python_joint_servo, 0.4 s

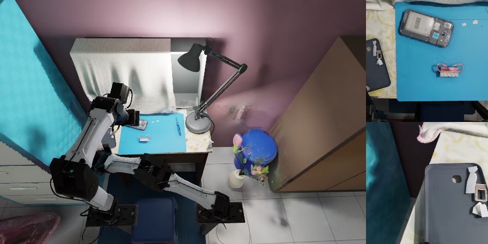R joints 70 159 131 -19 43 37, 330 336 19, 81 23 -54, 27 -96 -1, 1. L joints -12 88 85 -65 -4 -12, 346 171 214, 38 0 -93, 1 -100 0, 85. Camera -168 -46 977, 55 -3 -83, -3 -100 2
right.servo_j([1.221, 2.776, 2.287, -0.338, 0.747, 0.644])
right.gripper.move(0.001)
left.servo_j([-0.210, 1.539, 1.482, -1.135, -0.078, -0.203])
left.gripper.move(0.085)

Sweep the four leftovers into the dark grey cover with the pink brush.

right.servo_j([1.221, 2.804, 2.298, -0.335, 0.772, 0.646])
right.gripper.move(0.000)
left.gripper.move(0.086)
